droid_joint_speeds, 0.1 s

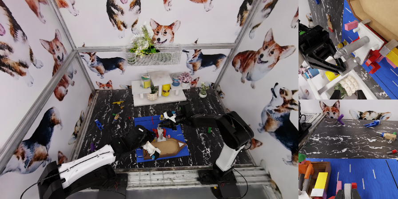R joints 24 102 49 13 -65 -37, 280 -5 135, -10 96 -25, 99 11 0, 8. L joints -54 55 35 -15 -5 101, 192 53 172, 53 -61 -59, -19 60 -78, 21. Camera -145 74 863, 66 -1 -75, -3 -100 -2

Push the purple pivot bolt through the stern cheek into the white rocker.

[0.00, 0.00, 0.00, 0.02, -0.01, 0.00, 1.00, 0.00, 0.00, 0.00, 0.00, 0.00, 0.00, 0.78]
